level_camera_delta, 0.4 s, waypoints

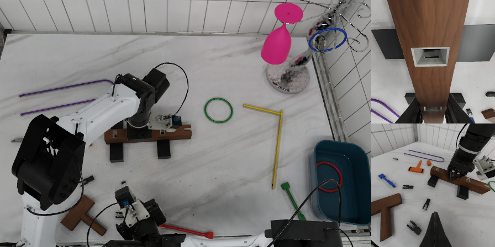R -83 741 146, -36 46 81, 89 -11 45, 0. L -83 810 342, -5 100 1, 10 1 -100, 32. Camera 849, 6 90 42, 100 -6 0

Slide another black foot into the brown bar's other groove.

R500500500 L497506496498500501517
